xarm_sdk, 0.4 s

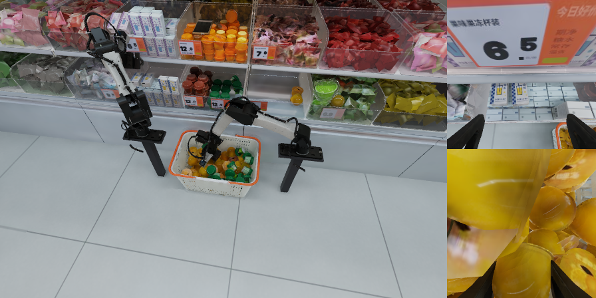R 67 77 132, -6 16 -99, 35 93 13, 59. L 192 442 686, 83 -2 -55, -2 -100 1, 94. Camera -677 -130 1198, 62 10 -78, 15 -99 -1
right.set_servo_cartesian([66.7, 77.0, 132.4, 172.6, -6.4, 160.1])
right.set_gripper_position(532)
left.set_servo_cartesian([192.2, 442.5, 685.8, 179.1, -56.3, -0.3])
left.set_gripper_position(850)

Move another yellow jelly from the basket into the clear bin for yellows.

right.set_servo_cartesian([73.3, 62.4, 227.9, 169.5, -2.3, 153.4])
right.set_gripper_position(504)
left.set_servo_cartesian([192.3, 442.3, 686.0, 179.1, -56.4, -0.3])
